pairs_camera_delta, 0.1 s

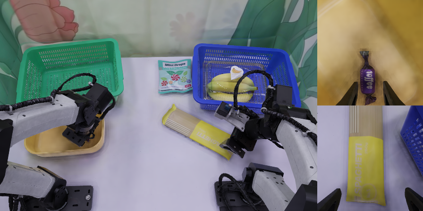R 220 86 759, -43 19 88, 50 -76 41, 94. L -257 91 802, -34 31 89, 48 -75 45, 39. Camera 768, 0 -50 -87

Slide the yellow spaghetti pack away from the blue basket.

R: position x=-4 y=+4 z=-1 rotation rx=-1.1 ry=-1.2 rz=+0.6 | L: position x=+2 y=-6 z=-9 rotation rx=-0.1 ry=+0.7 rz=-0.9 grip=+1
